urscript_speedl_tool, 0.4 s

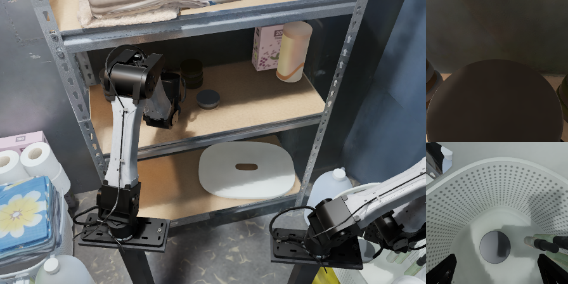R 508 1009 550, 22 79 57, 92 1 -38, 94. L -186 774 950, -34 28 90, 94 5 34, 78. Camera 823, 0 74 67, 100 0 0

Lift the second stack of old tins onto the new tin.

speedl(in_tool([-0.048, 0.004, 0.066, -0.01, 0.01, -0.01]), a=5) # right
rq_move(0) # right
speedl(in_tool([0.115, 0.088, -0.129, -0.55, 0.02, 0.11]), a=5) # left
rq_move(75) # left
